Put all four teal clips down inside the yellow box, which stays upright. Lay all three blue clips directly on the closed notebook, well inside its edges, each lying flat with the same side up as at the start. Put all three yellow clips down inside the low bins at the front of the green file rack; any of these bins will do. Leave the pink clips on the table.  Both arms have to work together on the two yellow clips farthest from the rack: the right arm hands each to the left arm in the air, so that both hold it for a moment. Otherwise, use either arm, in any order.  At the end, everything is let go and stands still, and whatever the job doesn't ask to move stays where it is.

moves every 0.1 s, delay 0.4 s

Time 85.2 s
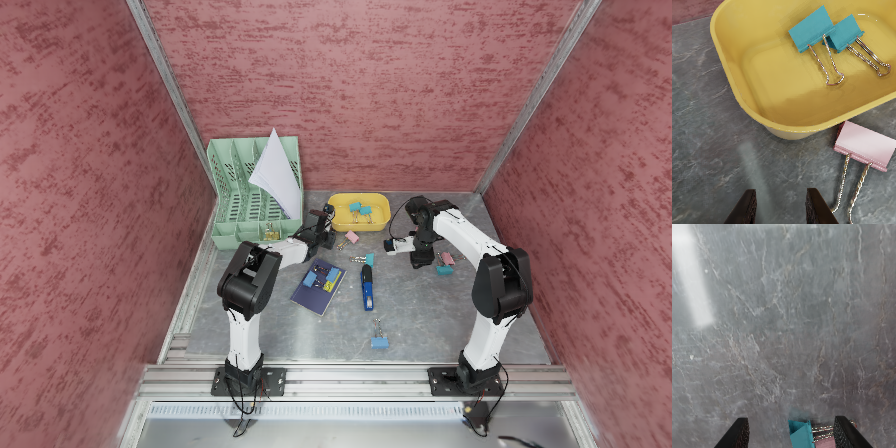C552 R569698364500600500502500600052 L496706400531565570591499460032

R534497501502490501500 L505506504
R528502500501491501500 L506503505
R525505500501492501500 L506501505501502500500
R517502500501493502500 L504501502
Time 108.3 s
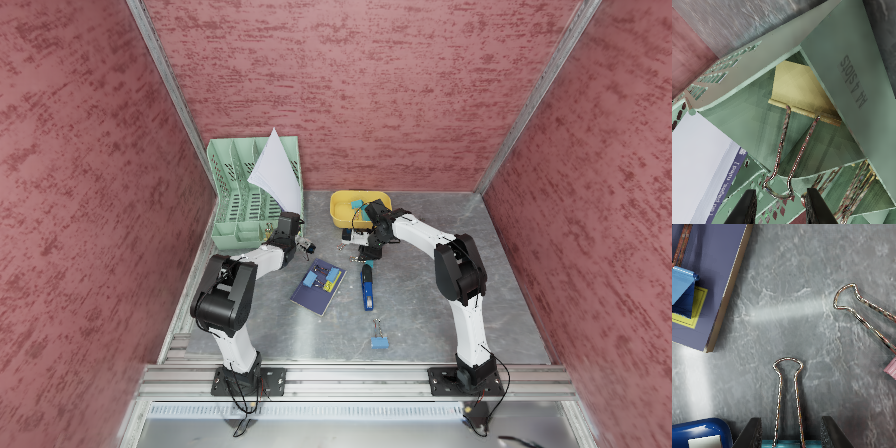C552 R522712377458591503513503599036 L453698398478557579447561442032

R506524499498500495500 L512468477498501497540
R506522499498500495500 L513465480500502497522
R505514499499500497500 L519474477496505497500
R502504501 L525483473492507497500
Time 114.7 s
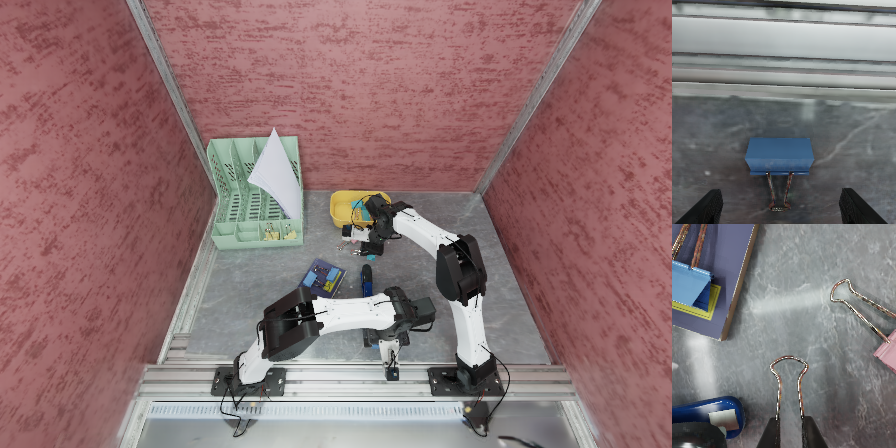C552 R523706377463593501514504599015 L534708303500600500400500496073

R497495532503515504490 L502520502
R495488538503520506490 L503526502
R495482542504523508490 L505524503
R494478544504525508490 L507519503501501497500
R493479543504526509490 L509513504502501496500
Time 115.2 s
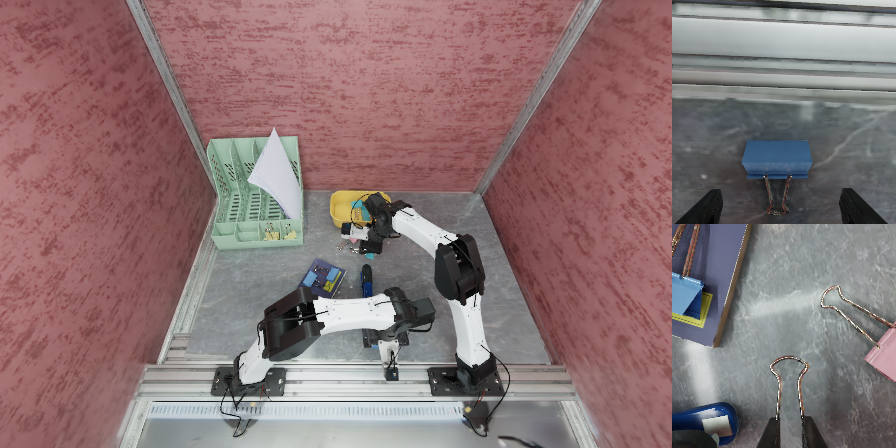C552 R522706379462592503517504599015 L533709303498600499400498496073

R493481544503526509490 L508509503501501496500
R495482544503526510490 L506506503501501497500
R496482546503526510490 L505503503501501497500
R497482547503527511490 L504502502
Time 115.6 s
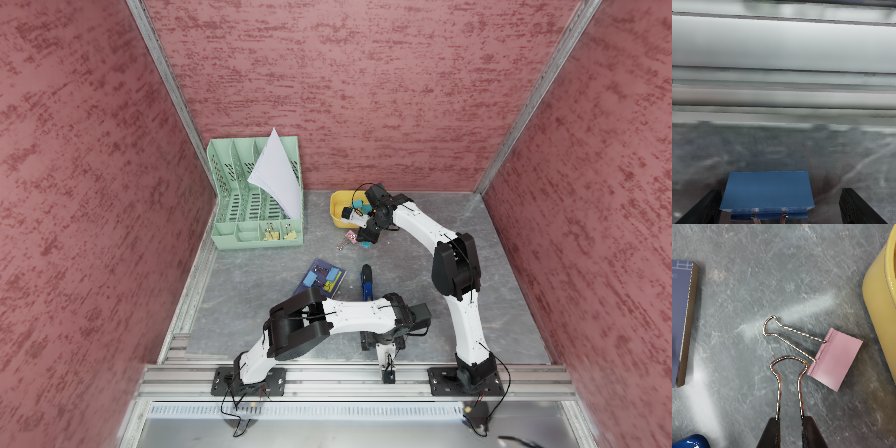C552 R519701391457589515536502593015 L532717302497600499400497496073

R496481548503527512490 L503501502
R496484548503526514490 L504500502
R496487549503526514490 L504500502
R497492549503526515490 L504500502
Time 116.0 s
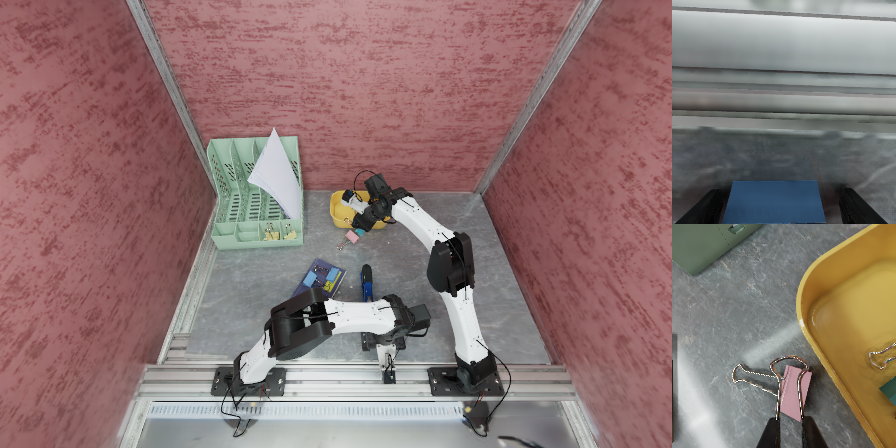C552 R516695403452584526555505583015 L533719303498600499400498496073

R496496551504526516490 L503500502
R497503549504524517490 L503500502501501498463
R496508550504523518490 L503501502501501498463
R498516546504521517490 L500500501501501500480
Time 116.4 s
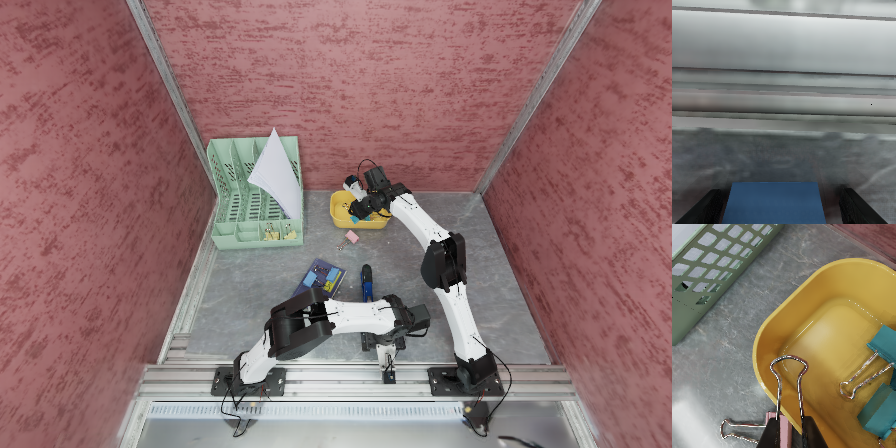C552 R513691417449576540573514567015 L533719303498600499400498496073

R499520544505520516490 L499500501500500500488
R501525535505517512490 L499500501500500500488
R502531528505514509490 L499500501500500500488
R503531520504510506490 L500487501
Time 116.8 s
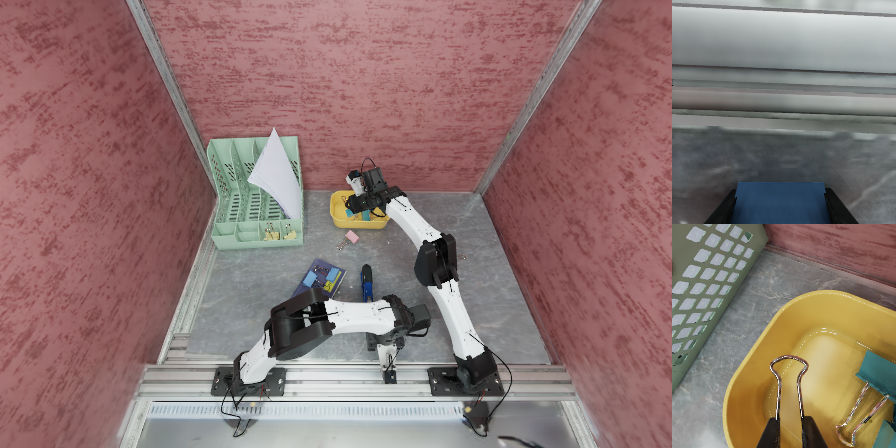C552 R511696426447570548581525553015 L534719303500600500400500496049

R504527516504507504490 L501474501501500499490
R505517514505506503490 L500465501
R505509513506505502490 L500457501501500499490
R506508511504505501514 L502457502
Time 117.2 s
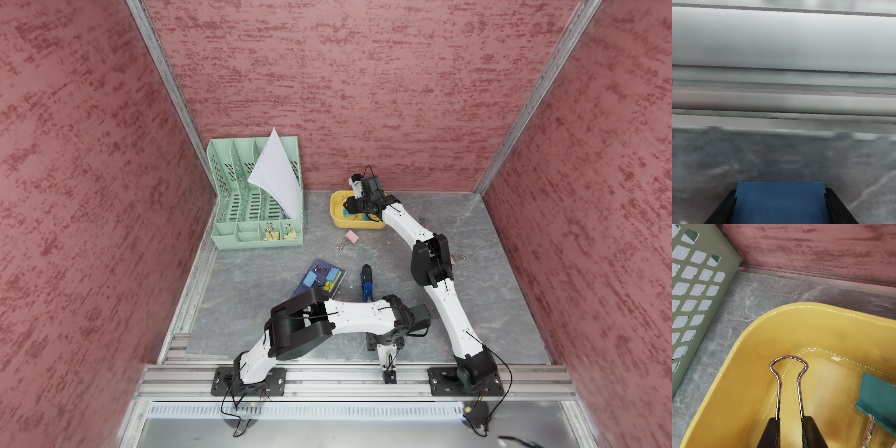C552 R510708433446564555584535542015 L534719303500600500400500496049

R507508508502504499514 L501461502
R508508507502504499511 L500470501
R508508507502504499500 L500476501
R507491504503503499500 L502479502
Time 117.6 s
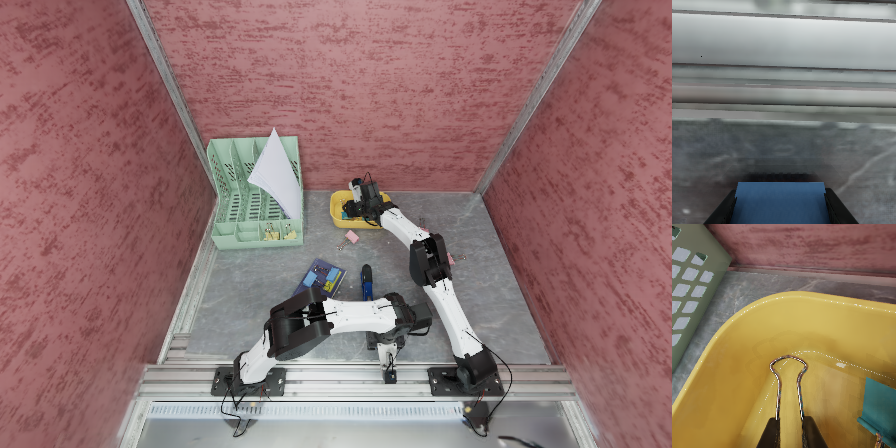C552 R509711435445561557583537541016 L534715303498600499400498497049

R505476501503503499500 L503479502501500497490
R503462498504502500500 L505479503501500497490
R501454498505502500500 L505479503501499496490
R503445497505502501500 L504482502501499496490
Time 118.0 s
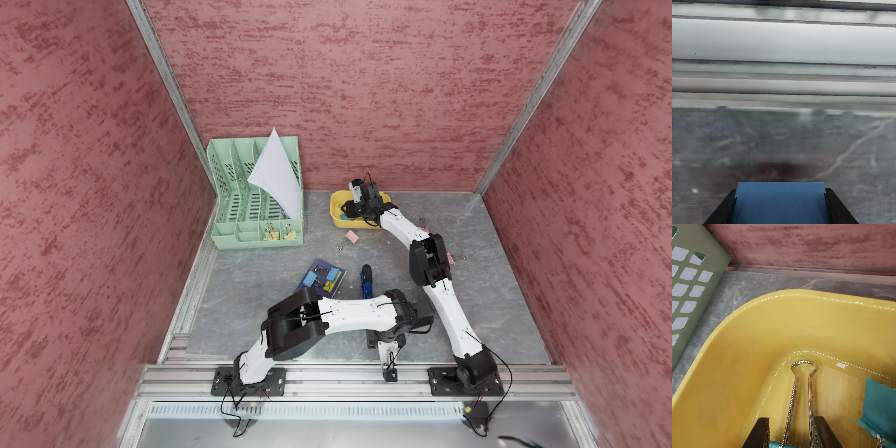C552 R509712435445561557583537541028 L533712303497600499400497497049

R505440497505502501500 L501489501
R507442496504502501500 L500495500
R506449495504501500500
R505456497504501500500 L500502500
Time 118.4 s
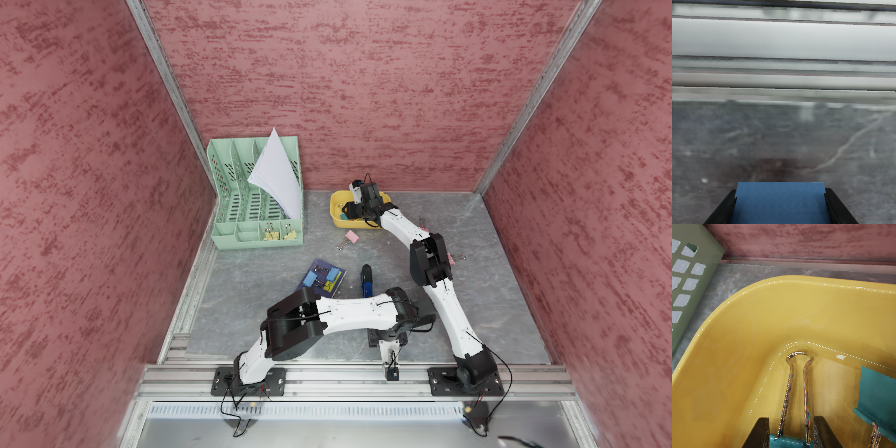C552 R510712434446563556584536540028 L534708303499600499400499497049

R504461499504502500500 L500502500
R504462501505502501500 L501502500
R503457502506502501500 L501502500
R502452504508502502500 L501502500
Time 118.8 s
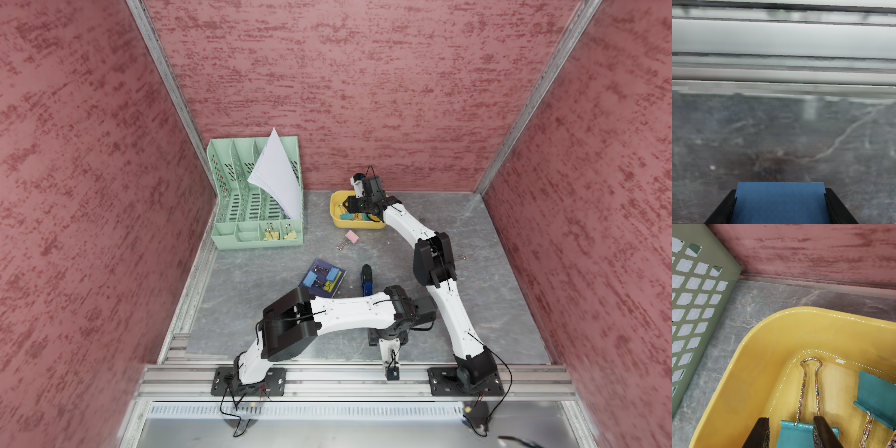C552 R510702432446562557584536540028 L534706303500600500400500497049

R502448505508502502500 L501502500
R502449505509502503500
R502451505509501503500
R502457504508501502500
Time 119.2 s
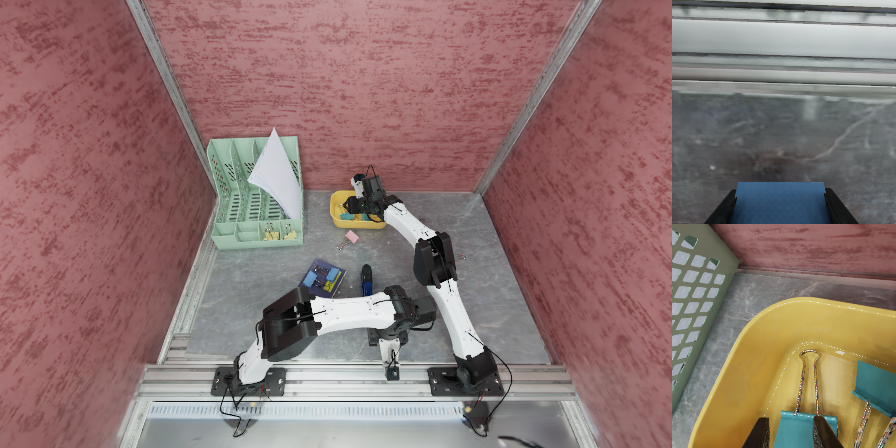C552 R511703431447565555585536539028 L534706303500600500400500497049

R502461504507502502500
R503461504507502502500
R502461505507502502500
R502463504507501502500
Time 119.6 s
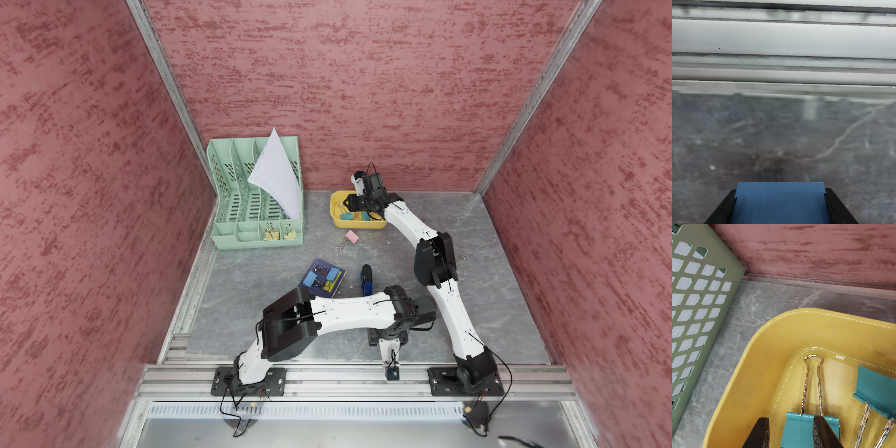C552 R511700431447564556584536539028 L534706303500600500400500497049

R501470504506501502500
R502483502503501501500
R501497502
R501508502
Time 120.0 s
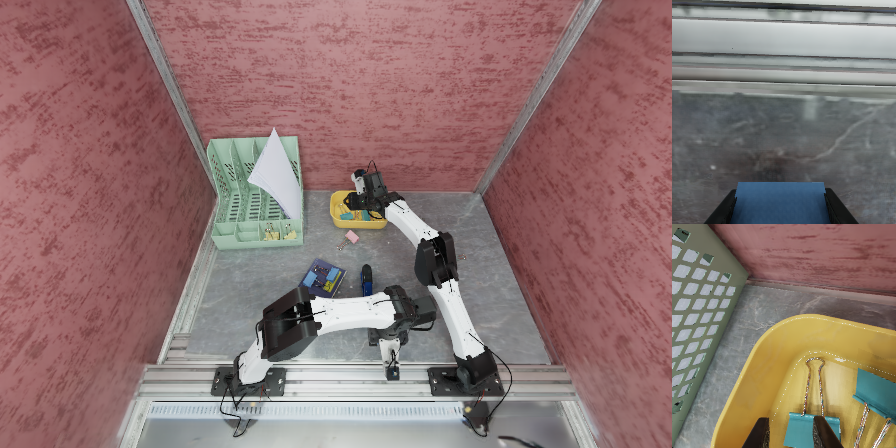C552 R511696432446562557584536540028 L534706303500600500400500497049

R501510501
R501511501
R501510501
R500510500
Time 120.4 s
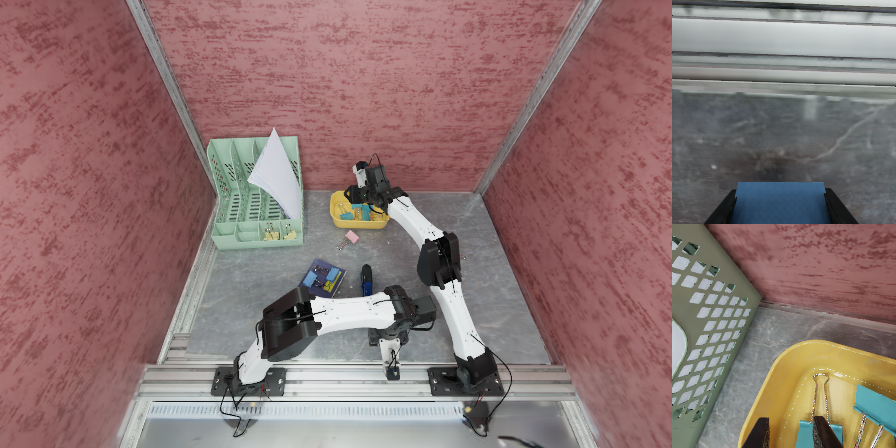C552 R511687432446558561584535541028 L534706303501600500400501497049

R500510500
R499511500
R499511500
R499511500
R499511499
R500508499
R500504499
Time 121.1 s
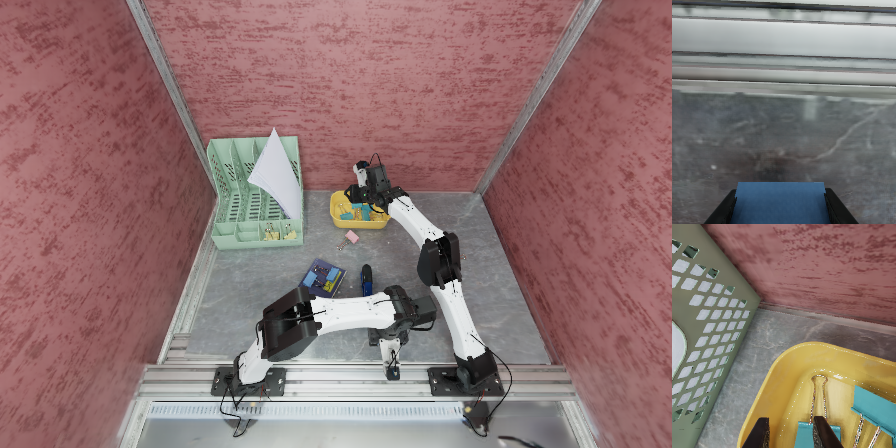C552 R511687433446558561584535541028 L534706303500600500400500497049

hold
hold
hold
L490501504500495502490
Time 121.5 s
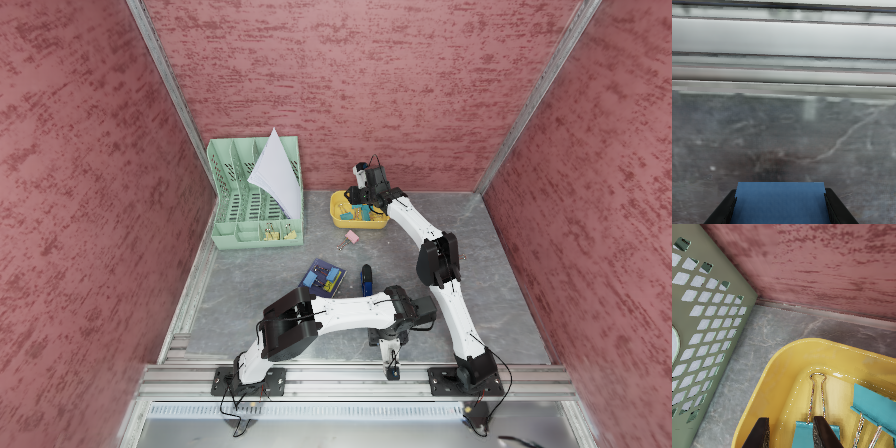C552 R511689433446559560584535541028 L534706303500600500400500497049

L480501509500490503490
L469498515499484503490
L460493521500480502490
L460484525501478499490
L464479525502478496490
L467482525503477496490
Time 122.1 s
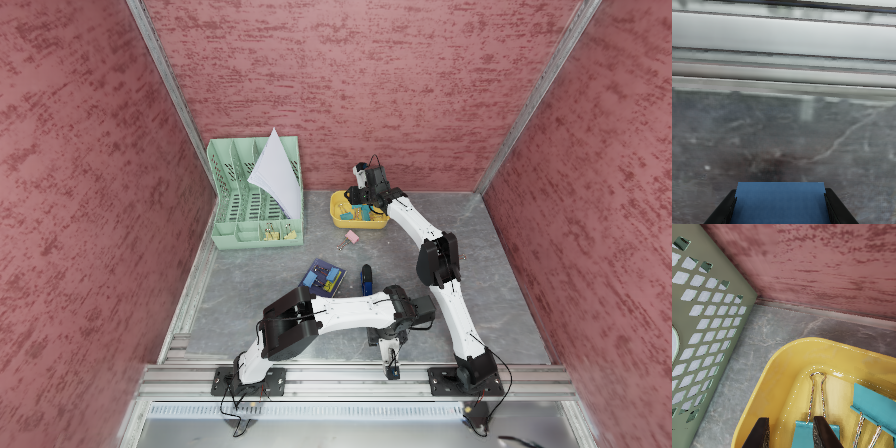C552 R511689433446559560584535541028 L532708304498600499400498492049

L466487525503477496490
L464491524502476497490
L463492524502475497490
L463492524502474498490
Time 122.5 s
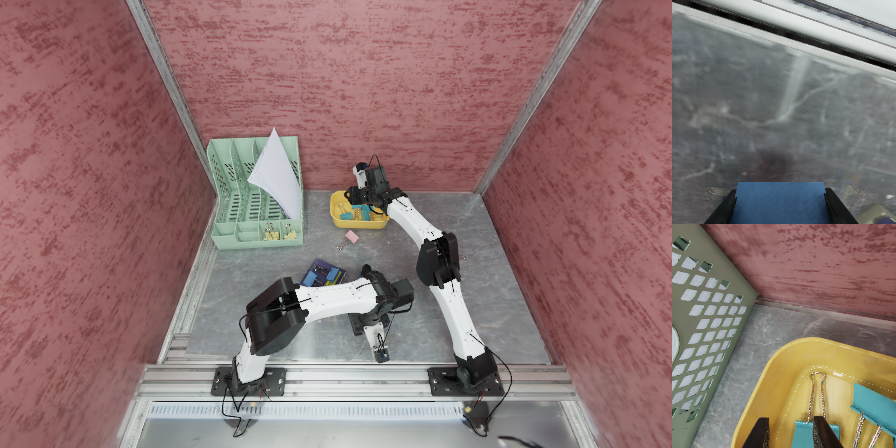C552 R511689433446559560584535541028 L519705314497600498406497467049

L463494523502474498490
L463496522502474498490
L462497522502474498490
L463500522502475498490
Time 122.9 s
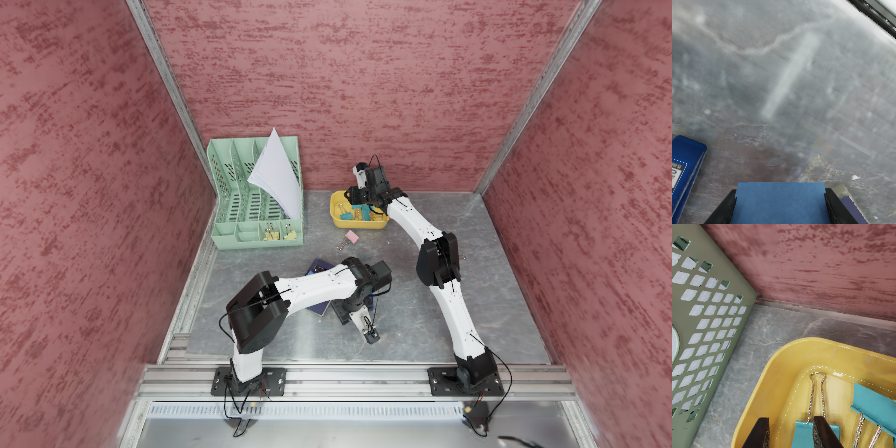C552 R511689433446559560584535541028 L510705321498600498416497446049

L464502522502475498490
L470513516502480499490
L477522511501485500490
L487518505501491499490
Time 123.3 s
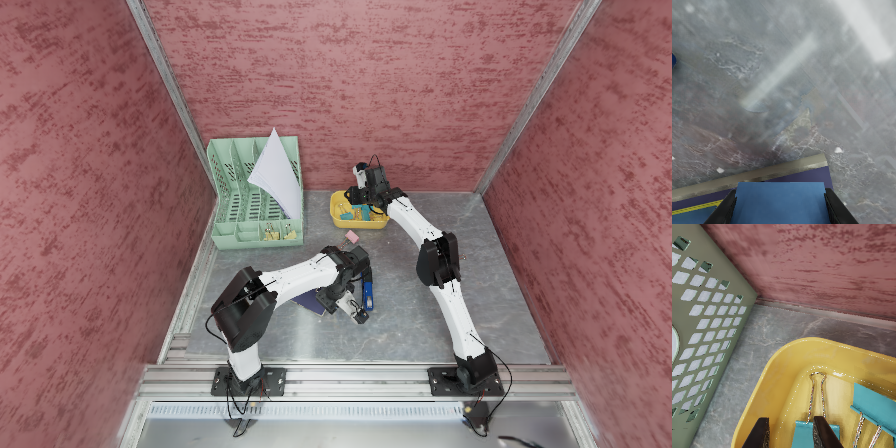C552 R511689433446559560584535541028 L498705330498600498434498425049

L495514504502495499490
L498513504503497498490
L498513501
L497512500
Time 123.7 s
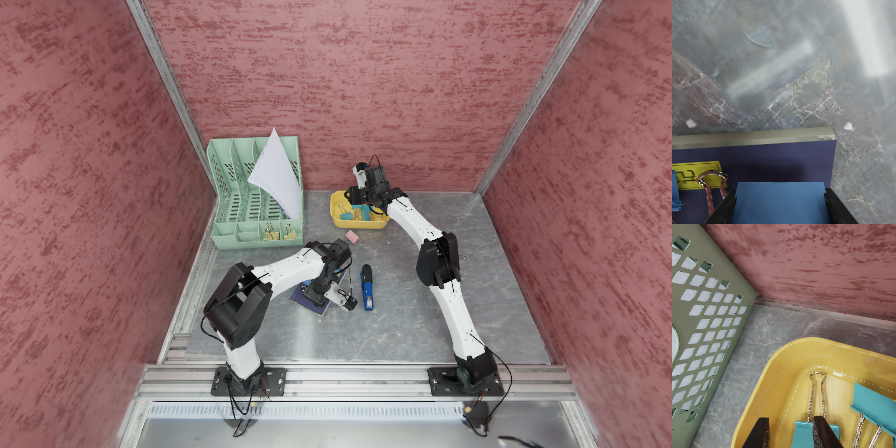C552 R511689433446559560584535541028 L489710335498600497451497413049

L497508500
L496506499
L495505497
L494505496
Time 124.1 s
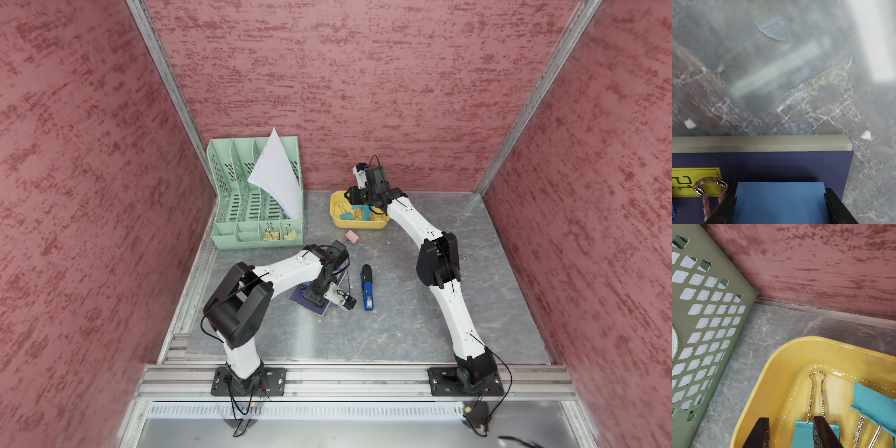C552 R511690433446559560584535540028 L489713337500600500453500412049

L494504496
L495504496
L496502497
L497501499
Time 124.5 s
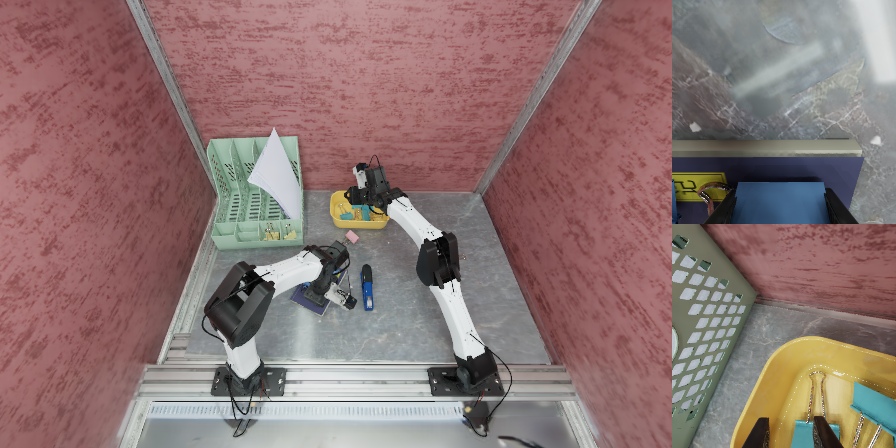C552 R511690433446559560584535540028 L490714337501600501453501412049

L498499500500500500514
L499499500500500500510
L500498500500501500507
L501498500
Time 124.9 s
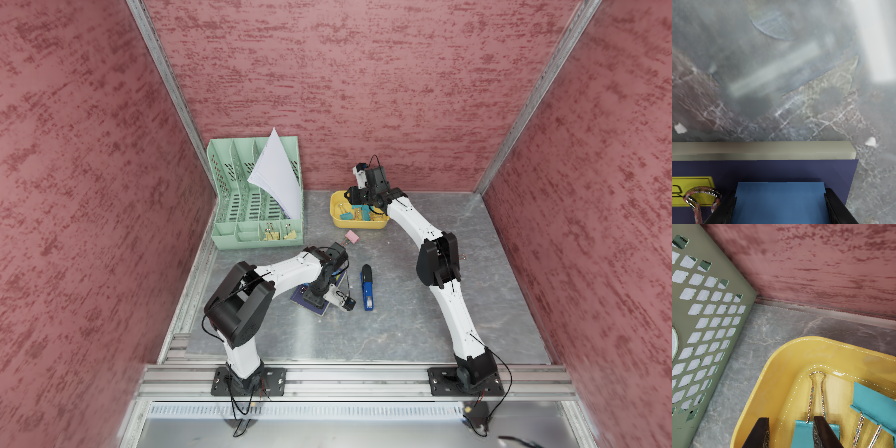C552 R511690433446559560584535540028 L489715337500600500454500411049

L501484501
L502470502501501500500
L501465501
L501465500
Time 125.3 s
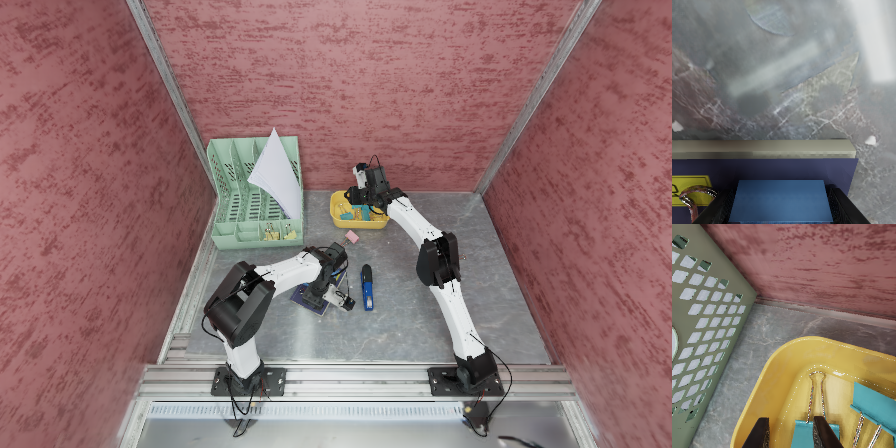C552 R511690433446559560584535540028 L488715337500600500454500411059

L498476498
L498485498
L500490499
L501491501
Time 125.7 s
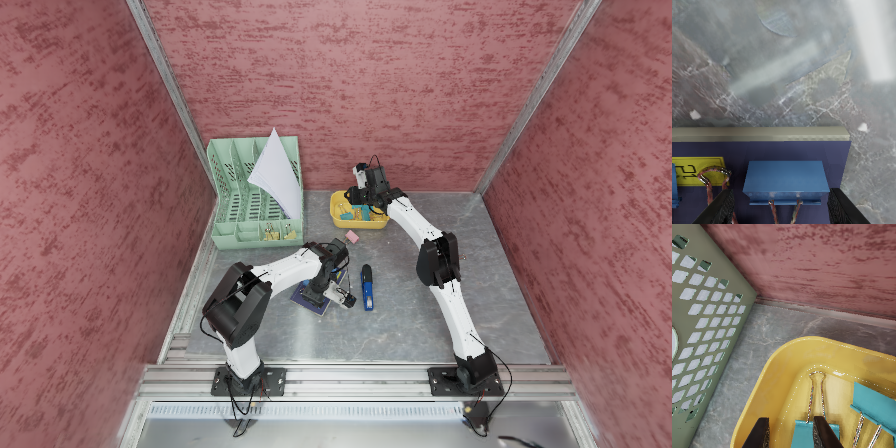C552 R511690433446559560584535540028 L489710337500600500454500411059

L502491502
L502492503
L502494502
L501496501
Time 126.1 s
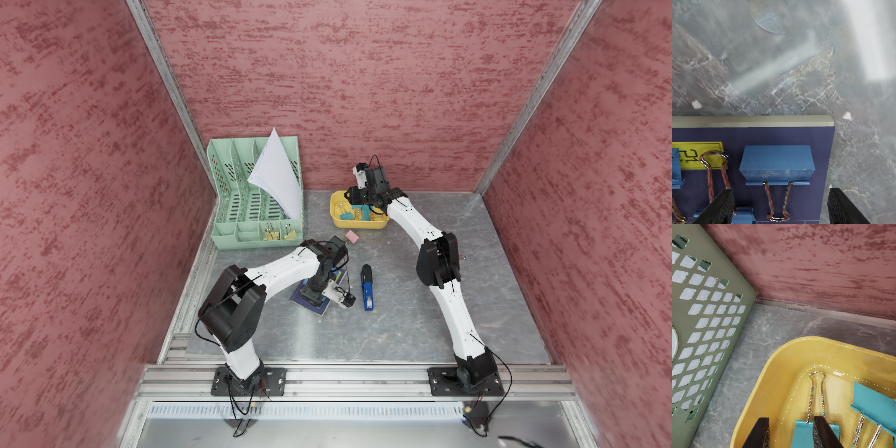C552 R511690433446559560584535540028 L488707336499600499454498411059

hold
hold
hold
hold
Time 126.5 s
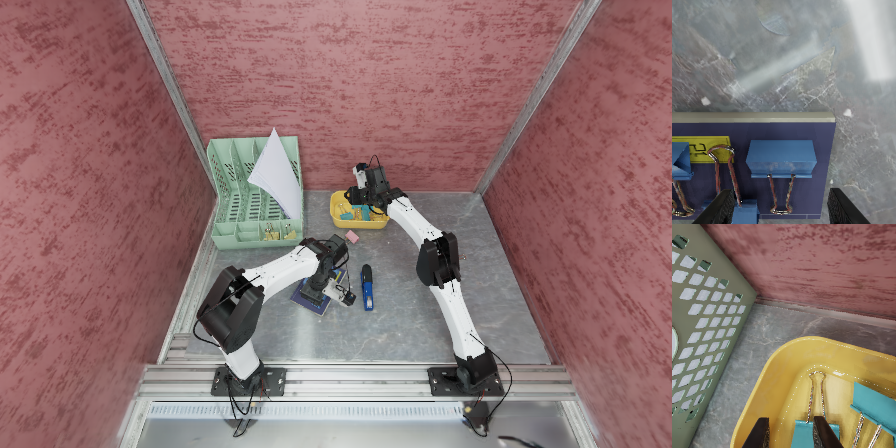C552 R511690433446559560584535540028 L488705337500600500454500411059

hold
hold
hold
hold
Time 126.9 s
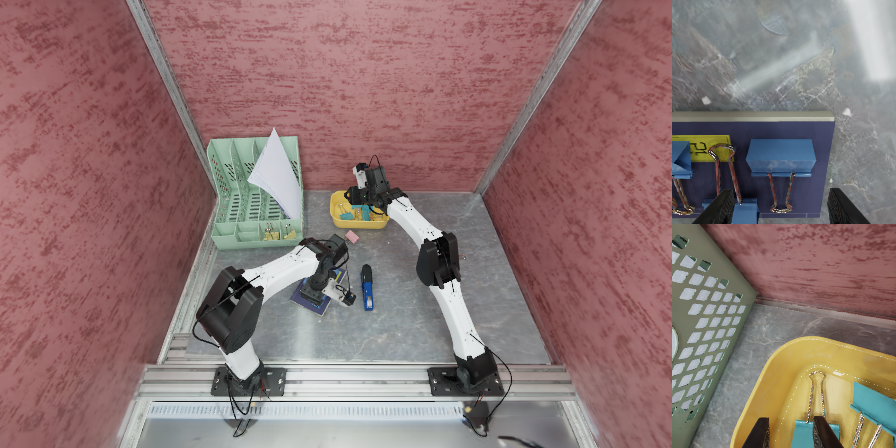C552 R511690433446559560584535540028 L488705336500600500454500411059

hold
hold
hold
hold
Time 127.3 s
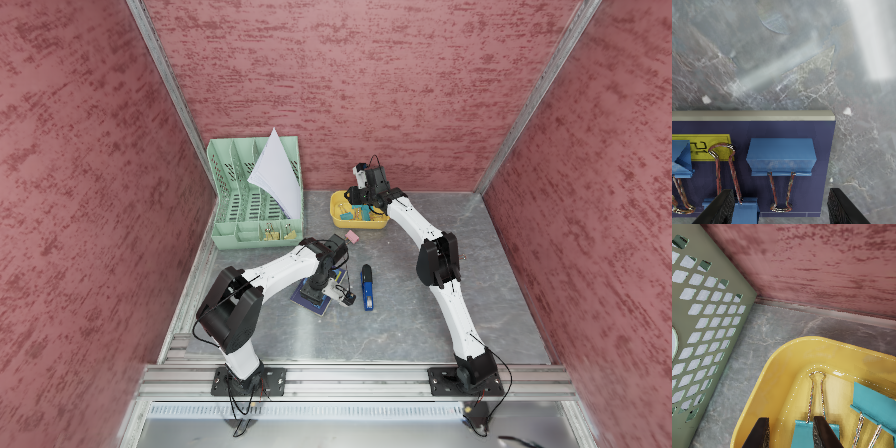C552 R511690433446559560584535540028 L488705337500600500454500411059

hold
hold
hold
hold
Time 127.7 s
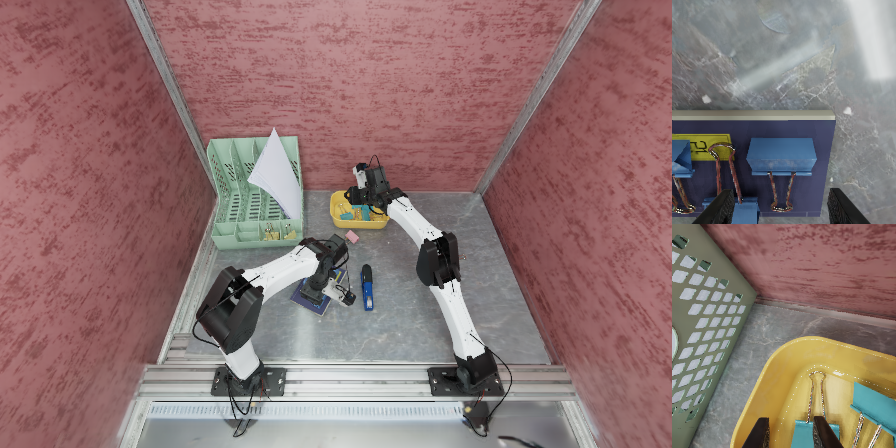C552 R511690433446559560584535540028 L488705337500600500454500411059

done
